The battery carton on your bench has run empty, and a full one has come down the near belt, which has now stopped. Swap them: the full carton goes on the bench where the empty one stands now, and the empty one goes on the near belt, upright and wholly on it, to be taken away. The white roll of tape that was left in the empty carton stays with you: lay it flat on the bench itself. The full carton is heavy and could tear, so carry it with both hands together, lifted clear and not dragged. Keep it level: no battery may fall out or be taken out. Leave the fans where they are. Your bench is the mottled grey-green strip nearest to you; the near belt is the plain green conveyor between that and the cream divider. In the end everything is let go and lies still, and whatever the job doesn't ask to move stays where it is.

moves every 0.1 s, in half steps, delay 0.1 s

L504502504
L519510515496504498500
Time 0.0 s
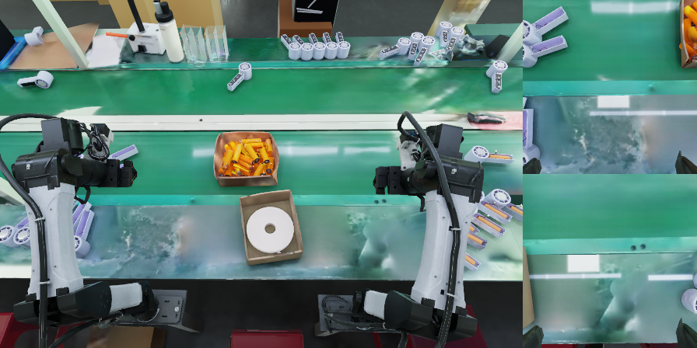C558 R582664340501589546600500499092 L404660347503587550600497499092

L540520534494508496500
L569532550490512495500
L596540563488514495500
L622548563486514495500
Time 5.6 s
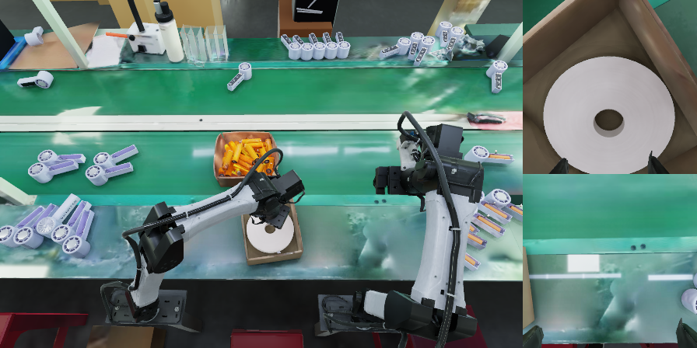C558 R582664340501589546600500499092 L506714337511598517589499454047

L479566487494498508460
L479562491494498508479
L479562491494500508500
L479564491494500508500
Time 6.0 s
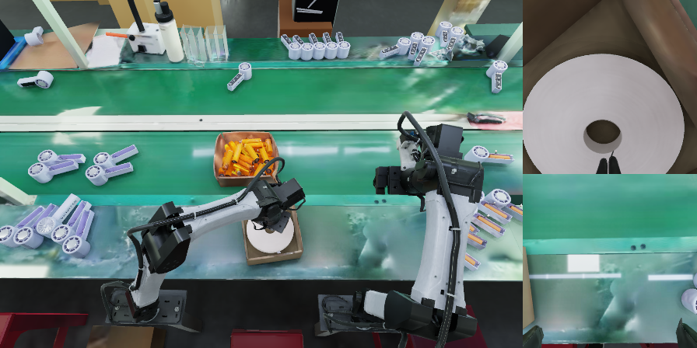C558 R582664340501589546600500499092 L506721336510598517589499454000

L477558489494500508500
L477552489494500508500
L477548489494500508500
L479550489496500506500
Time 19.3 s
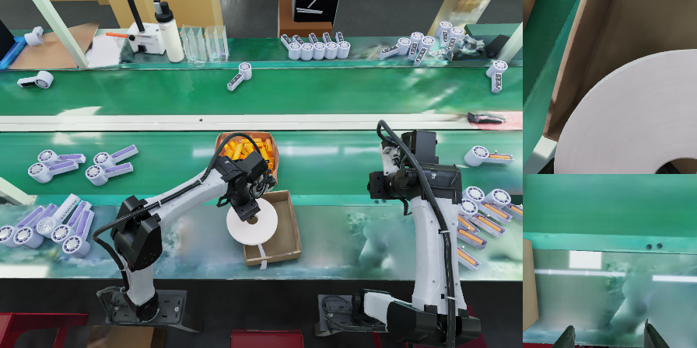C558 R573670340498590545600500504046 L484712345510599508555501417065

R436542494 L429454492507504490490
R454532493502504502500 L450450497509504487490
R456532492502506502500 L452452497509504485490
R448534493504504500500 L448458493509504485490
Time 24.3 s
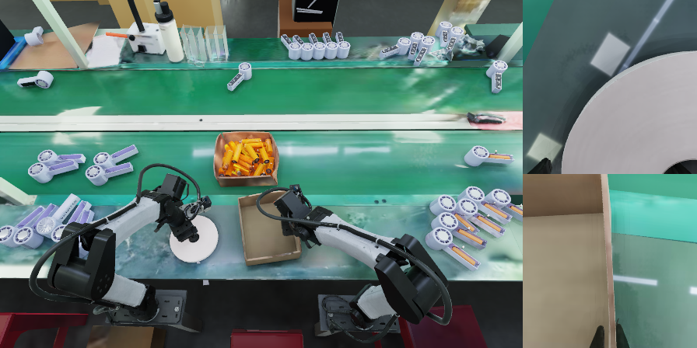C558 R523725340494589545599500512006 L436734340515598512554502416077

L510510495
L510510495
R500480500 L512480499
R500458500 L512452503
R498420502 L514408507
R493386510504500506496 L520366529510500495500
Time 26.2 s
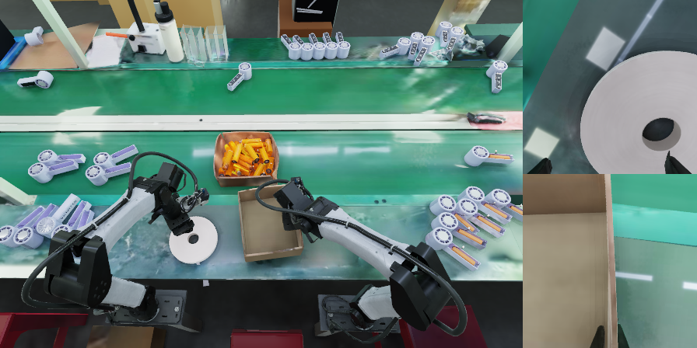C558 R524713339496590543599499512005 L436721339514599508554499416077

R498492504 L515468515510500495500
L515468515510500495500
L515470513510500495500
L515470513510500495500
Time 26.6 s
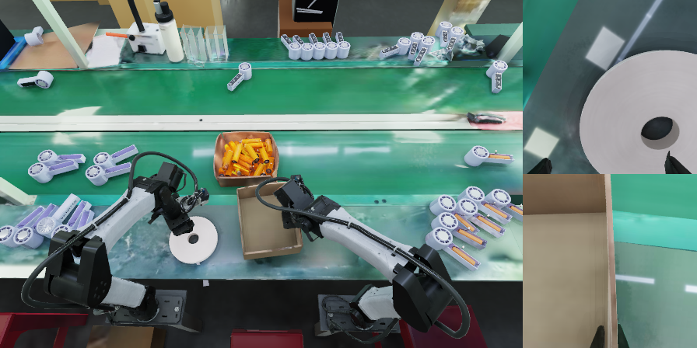C558 R523711340495589544599500512005 L436721339514599507554499416077

L515470513510500495500
L513470513510500495500
L513470513510500495500
L511474511508500496500
L511480509506500496500
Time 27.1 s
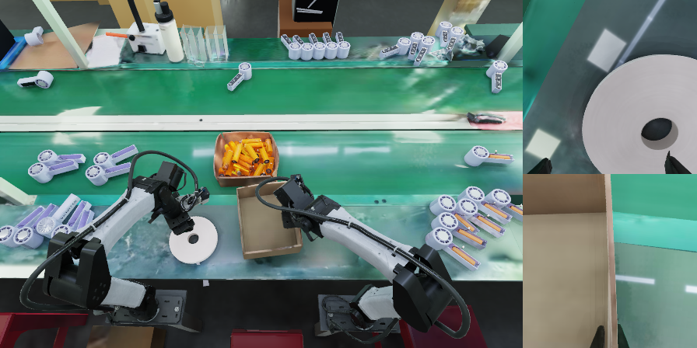C558 R523711340495589545599500512005 L436720339515599509554500416077

L511480509506500496500
L509480510506500496500
L511480509506500496500
L511480509506500496500
L509480510506500496500
L509480510506500496500
L511480509506500496500
L511480509506500496500
L509480510506500496500
R530500500 L511450511506500496500
R558500501 L511422515506500496500
R564502498500500500496 L513420521510500495500
R572512492 L516434537512492491495
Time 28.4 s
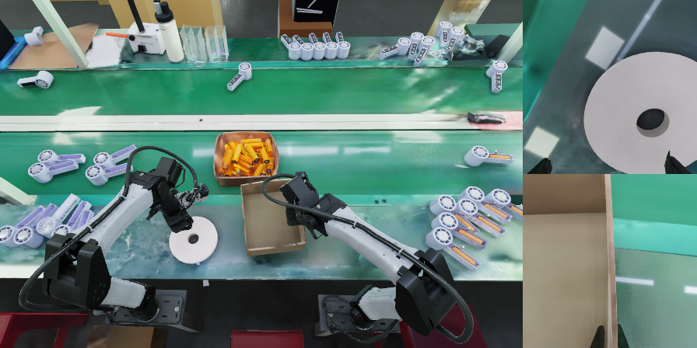C558 R528709342495589546599501510005 L437714340514599508554499416077

R578520494496498498496 L516450543507482490495
R584522495494498498496 L517458547503476488500
R582518503496496500496 L519472555501472488493
R577518508496492500496 L517484561499468486493
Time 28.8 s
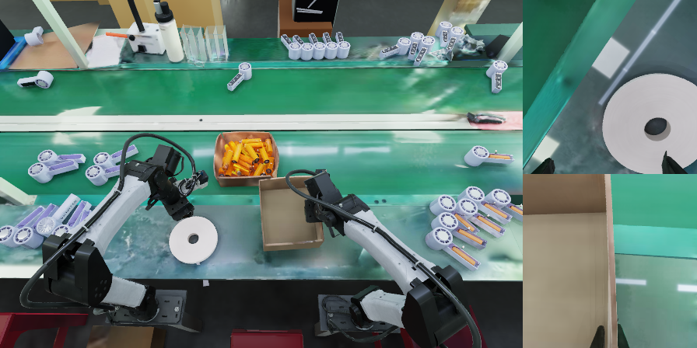C558 R542708343497588546600500506005 L439706346517598514559501419071

R575520510494492500496 L516488565499466486500
R567522516494490500496 L514490571501464484493
R563520524496490500496 L514488575503462484493
R558520529494490500496 L514488573503462484500
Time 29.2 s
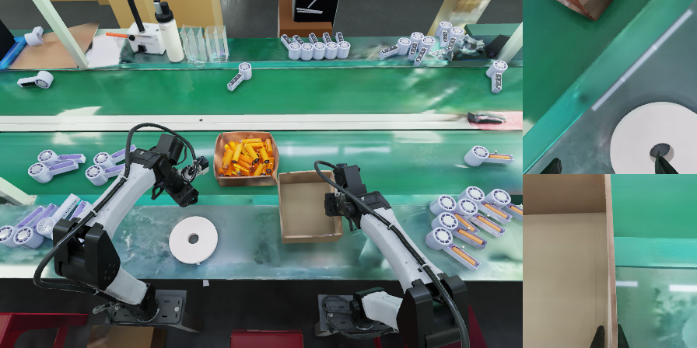C558 R556708348499588547600500503005 L441705356519597516571498429061

R552518541494490502496 L514488575503462484493
R547508557498492504496 L514488575501462484493
R544502564500492504496 L512488575501462484500
R538504566500492504496 L512490575503462484493
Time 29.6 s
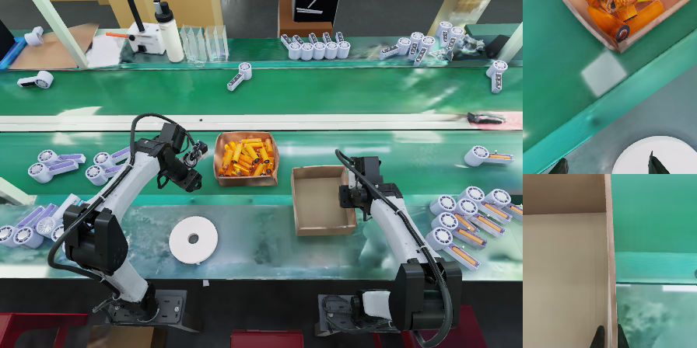C558 R567710355499590544600499502005 L443704367521596520582494443053

R536504572500494504496 L512490577503462482493
R532504572500494504496 L512490575501464484500
R528504577 L512490575501464484493
R524506579500496504496 L512490575501464484493
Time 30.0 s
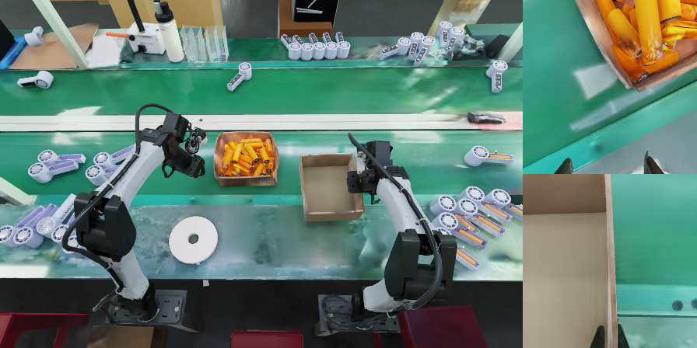C558 R575710367499590544600500502005 L445704378523594525590489457045

R520508577 L510492574503464484500
R516510575498498504496 L508492576503462484494
R512510577 L508492576501462484494
R509510580498500504496 L508492576501462484500
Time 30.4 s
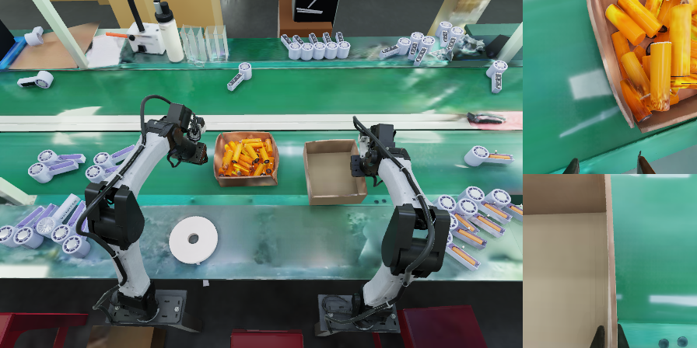C558 R579709381499589545600499503005 L447703389524592531595484473036

R509512580 L508498570501462486493
R510514580 L506504564499462486493
R510516580496502504496 L505508562499462486500
R510540568496502504496 L507522556499468490500
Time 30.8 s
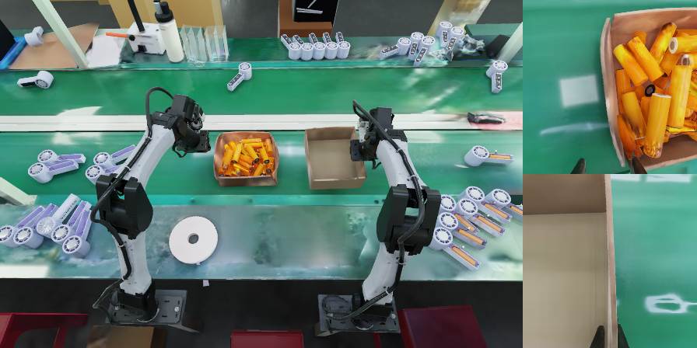C558 R581708396499589545600499503005 L449703399525590535597477489029

R509566560494502504496 L509534550502474492500
R506576544492504504496 L508538544502480496500
R505586524492504504496 L512544529500486498500
R502590508494504504496 L511548521500490500500
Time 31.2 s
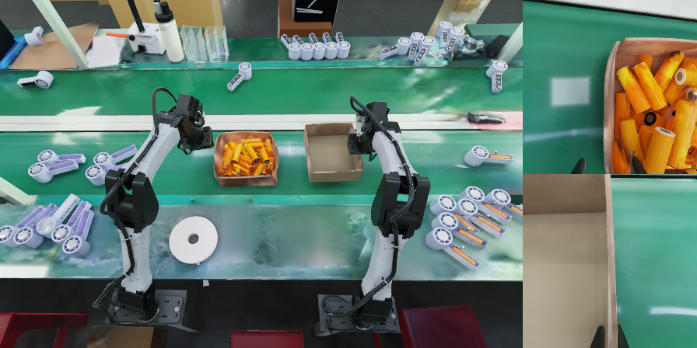C558 R582716405499590543600500502005 L451708405525589538596473500029

R502594496492502504496 L515550513500494500500
R499602480486502505496 L512548501
R499606474484502505496 L508544494492498502500
R499580476486502505526 L504534496494498504500
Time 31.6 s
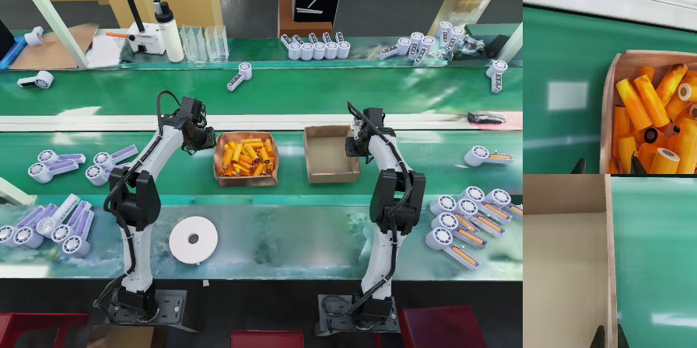C558 R582724408499589545600500502005 L452711408525588541596471502029

R499558478488502505526 L502528496
R499546480490502505516 L502526498
R499546480490502505500 L502526496
R499546480490502505500 L504524496
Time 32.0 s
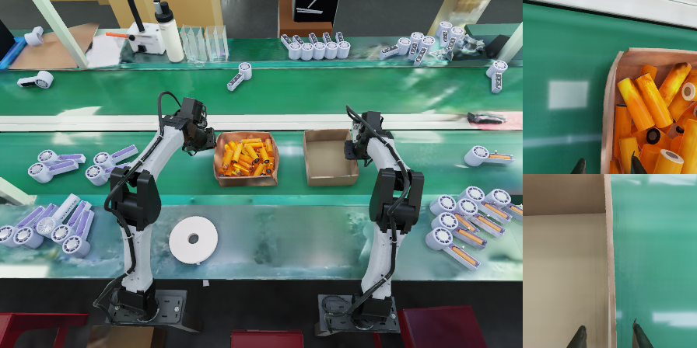C558 R582727407499590545600500502030 L452712408525588541596472502029

R499544480490502505500 L504524498
R499514478490502505500 L504524496
R501486478488502505500 L502524498
R501464484492502504500 L504524498
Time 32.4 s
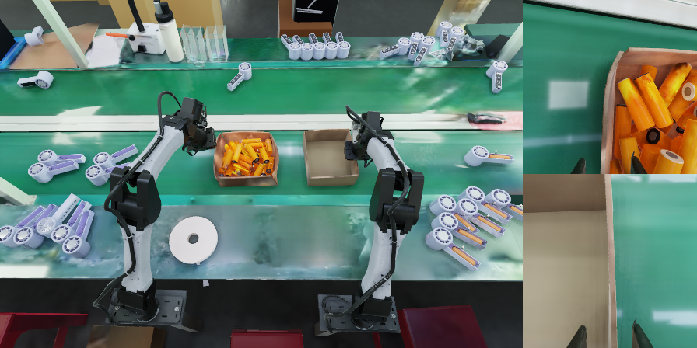C558 R582728406499591542600500502030 L452712408525588541596472503029

R502430504 L504524496
R500416504 L502524498
R498404504 L502524498
R498418506506502502500 L504524498
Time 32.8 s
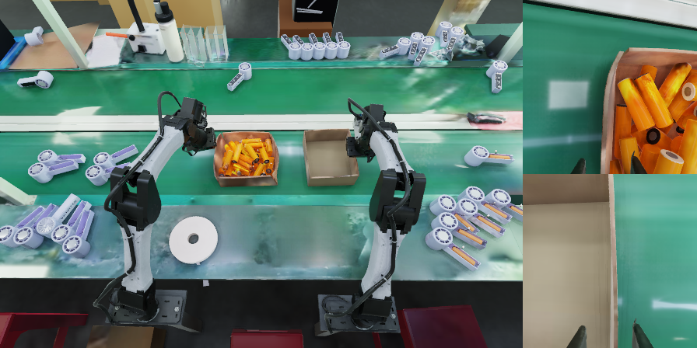C558 R582719404498593537600501502030 L452712408525588541596472503029

R470436506508502504500 L504524496
R442454501506502506500 L504524496
R424454496506504508500 L502524496
R434454500506502506500 L502524496
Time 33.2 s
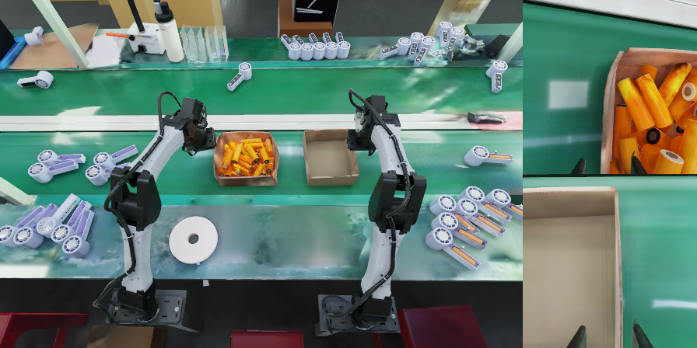C558 R578712405498592539600502502030 L452712408525588541596472503029

R432456500508504506500 L504524496
R430464500508506506500 L502524498
R418472497508506506500 L504524498
R430476496506504506500 L504524498
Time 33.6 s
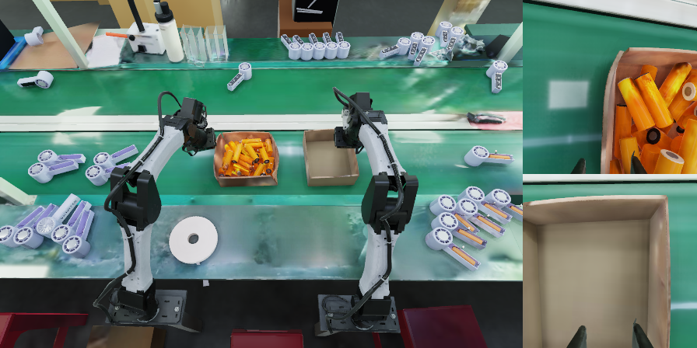C558 R566709406495591540600504502030 L452712408525588541596472503029

R429480492504504506500 L502524498
R429486492504506506500 L504524498
R419486493504506506500 L504524498
R429488492504506506500 L504524498
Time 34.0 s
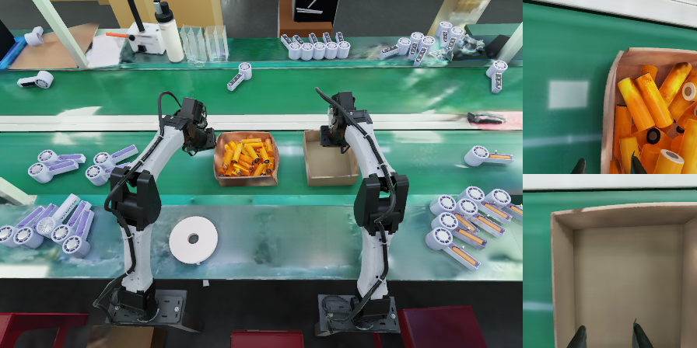C558 R554707406493590542600506503030 L452712408525588541596472503029

R432486494504506506500 L504524498
R430486496504508506500 L502524498
R418486497504506508500 L502522498
R430488500504506506500 L500514498
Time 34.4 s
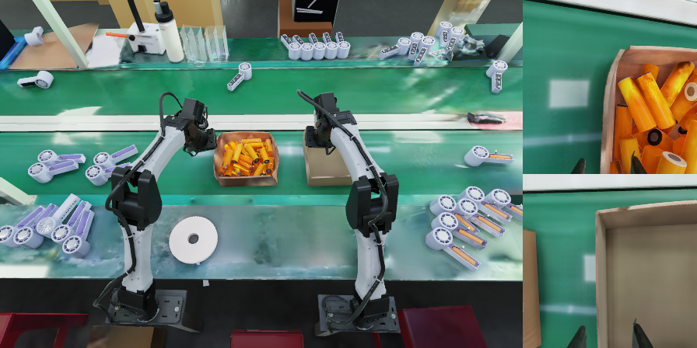C558 R542706405492589544600508502030 L452714408524588540596472503029

R432500500502506506500 L500510498
R430510500500506504500 L500508498
R418520499498506504500 L500510498
R432530496496504502500 L500508498
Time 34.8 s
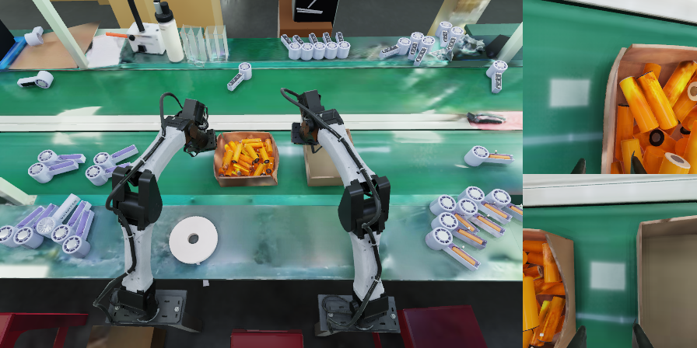C558 R529701406489587549599511503030 L452714408524589540596473503029

R442550495494506502495 L500508498
R452560501494506502495 L500508498
R454566503496506502500 L500508498
R460566496494504500500 L500508498
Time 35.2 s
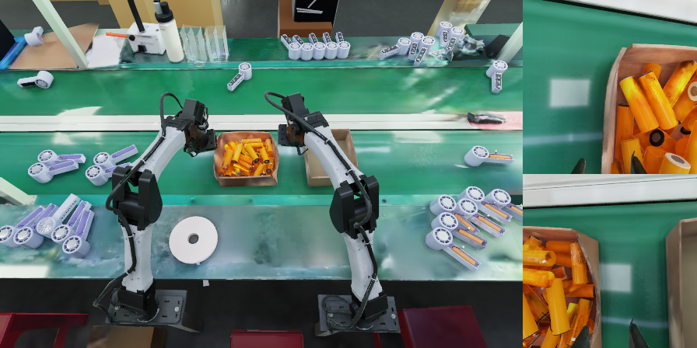C558 R519703406487585550599514503025 L452714408524589540596473503029

R473570491492504498500 L500508498
R487578489488504497500 L500508498
R495584488488504495500 L500506498
R495580488488504495500 L502504500
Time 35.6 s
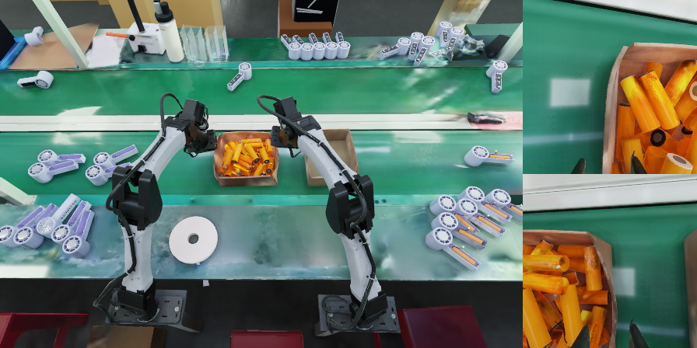C558 R515705407485584552599516503025 L452715408524589539596473503029

R495576486488502495500
R493574486488502495500
R493574486488502495500
R495574486488502495500
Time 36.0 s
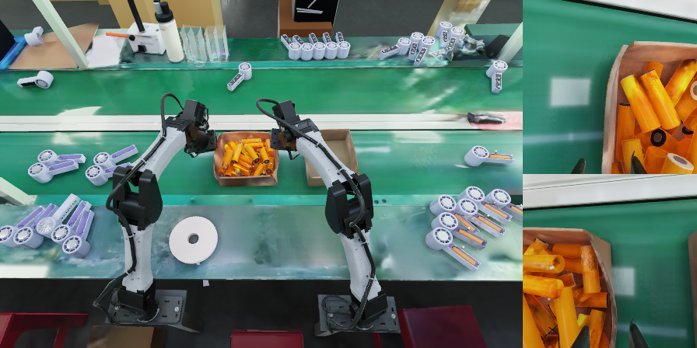C558 R514708407486584552599515502025 L452715407523589539596473503029

R497570484488502495500
R497564484490502495500
R497558486490502497500
R497554484490500497500
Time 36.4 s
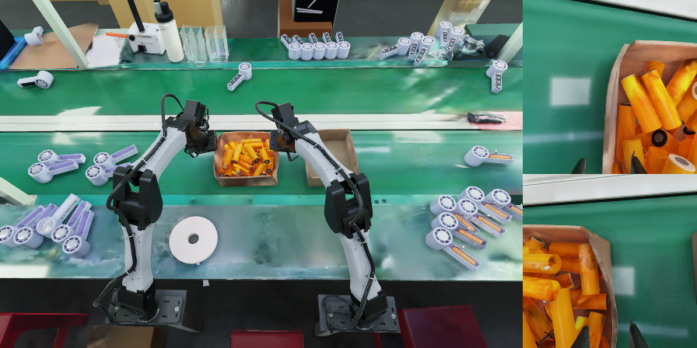C558 R514711407486585552599515501025 L452715407523589539596473503029

R499552486490500497500
R499552484490500497500
R499550484490500497500
R499548484490500497500
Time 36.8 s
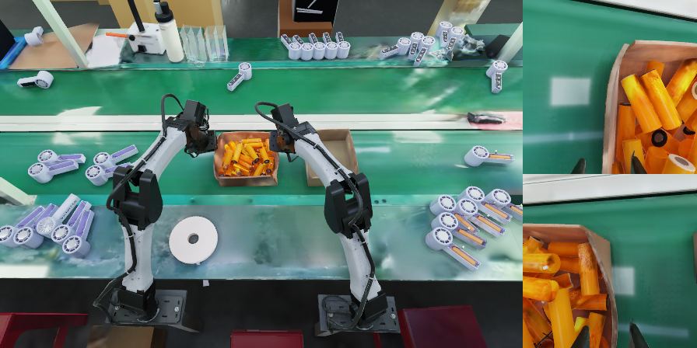C558 R514712407486585552599515501025 L452715407523589539596473503029

R499546486490500497500
R499546486490500497500
R499544486490500497500
R499544486490500497500
R499544486490500497500
R497544486490500497500
R497544486490500497500
R499544486490500497500
R499542486490500497500
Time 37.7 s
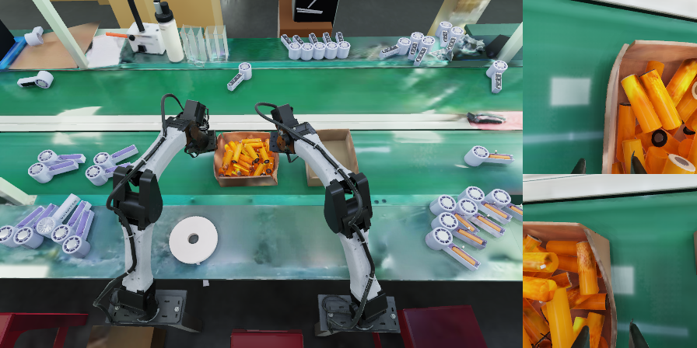C558 R514712407487585551599515501025 L452715407523589539596473503029

R499540486492500496500
R499540486492500496500
R499540486492500496500
R497534490492500496500
R497534490492500498500
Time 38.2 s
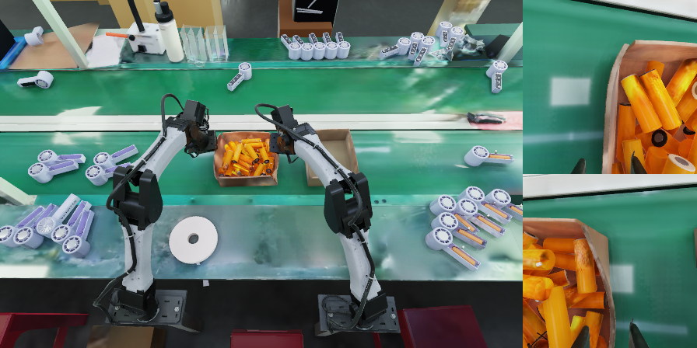C558 R514713406487585550599514501025 L452715407523589539596473503029

R497532490494500498500
R496530492494500498500
R497530490494500498500
R495530490494500498500
R497530490494500498500
R497530490494500498500
R497530490494500498500
R497530490494500498500
R497530490494500498500
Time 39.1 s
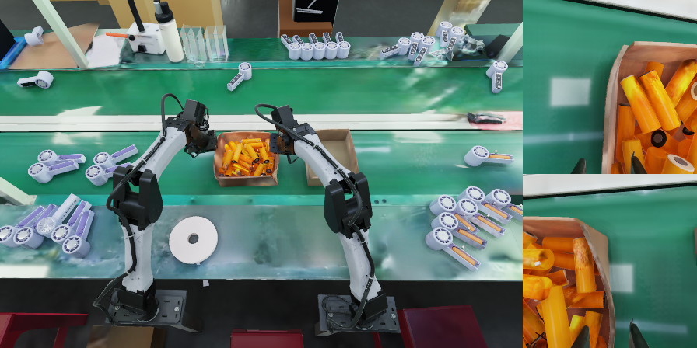C558 R514714406487586550599514501025 L453715408523589539596473503029

R496526492494500498500
R496520494
R498514498
R500508498
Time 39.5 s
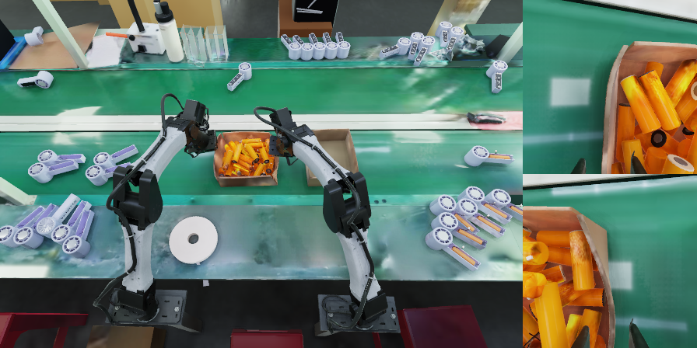C558 R513717405488587548599514501025 L453715408523589539596473503029

R500506498
R500508498
R500506498
R500506498
R500506498
R500506498
R498522494498502500500 L504516506
R493538488498504500500 L507532512500502500500
R495534488 L507530510
R495530490 L508532502
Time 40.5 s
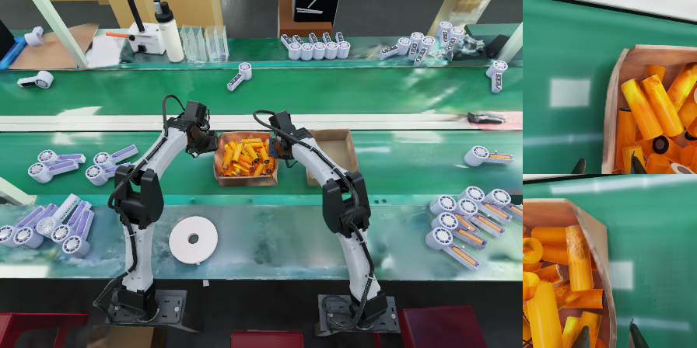C558 R513721404488587548599514500025 L453718409523589539596473503029

R498524500 L510526499
R502530500 L510530495
R502528498 L505540488
R500528498 L501548484492500500500
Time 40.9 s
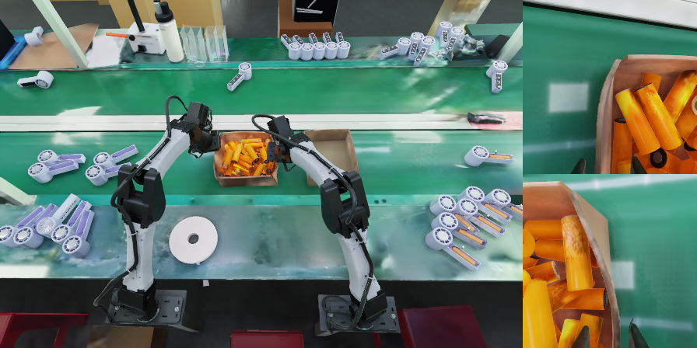C558 R512724404487587548599515500025 L455719411525587542596472501029

R500530498 L501548482492500500500
R500528498 L501546482492500502500
R502528498 L501544482492500502500
R502526498 L501542482492500502500
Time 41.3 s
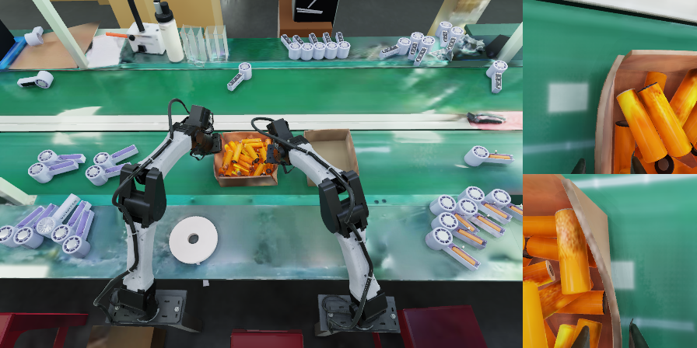C558 R511727404487587548599515500025 L456722411525587542596472501029

R502520498500502496475 L499536482492500500472
R502514496498502496475 L497532482492500500472
R502510498500500498494 L503526484492502498493
R496508496 L507526484492500498500
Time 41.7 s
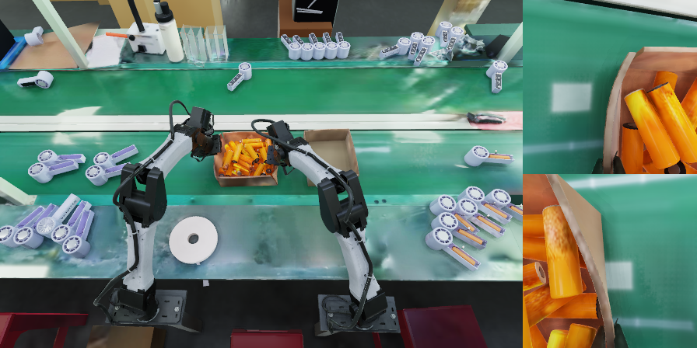C558 R512729404489587549599514498004 L455724411523588542597474502005

R496510496 L507526484492500498500
R496508496 L507524484492500498500
R496508496 L507524484492500498496
R496508496 L507524484492500498496
R496508496 L507524484492500498496
R496508496 L507524484492500498496
R496508496 L507524484492500498496
R496508496 L505524484492500498496
R496508496 L505524484492500498496
R496508496 L505524484492500498496
R496508496 L505522484494500498496
R496508496 L505524484494500498496
R496508496 L505524484492500498496
R496508496 L505524484492500498496
R496508496 L505522484492500498496
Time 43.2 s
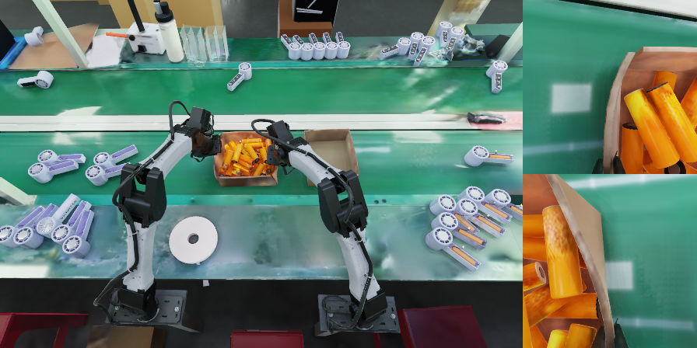C558 R512729404489587549599514498004 L455724411523588543597474501005

R496508496 L505524484492500498496
R496484500 L507498490494500498496
R494458504502498500497 L508472494496500496496
R493432510506498502497 L510448501502500496496
R491408517512498503497 L510422507508500494496
R491390525520498507497 L511402517516500493496
R490368535529500508497 L512380527524502493496
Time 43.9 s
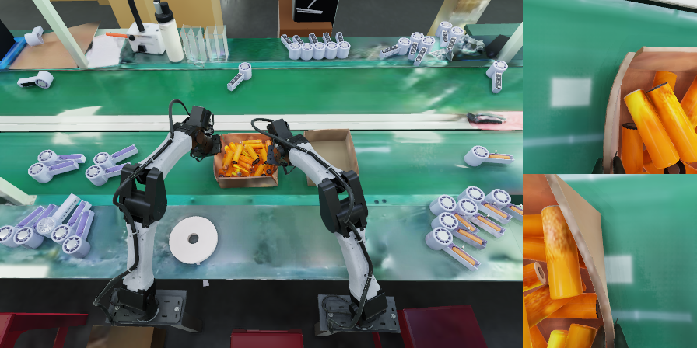C558 R512728402489589544599513497004 L455723409523589539597474503005

R490346541537502510497 L512358535533502490496
R490348543537502508497 L514364537533502488496
R492352541537502508497 L514368535533502488496
R492352541537502508497 L514368535533502488496
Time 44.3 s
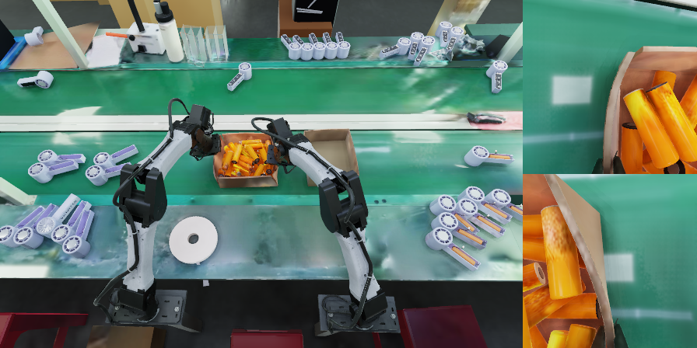C558 R512727402489589544599514497004 L455722409523590538597474503005

R490354539537502508497 L514370533531502490496
R490354539537500508497 L514370533531502490496
R490354539537500508497 L514370533533502490496
R490354539537502508497 L514370533531502490496
R490356539537500508497 L514372533531502490496
R490354539537500508497 L514370533531502490496
R492356537535500508497 L514372533531502490496
R490356537535500508497 L514372533531502488496
R490356537535500508497 L514372531531502488496
R490356537535500508497 L514372531531502490496
R500500500500500500497 L500500500500500500496
hold
R500496502 L500496502
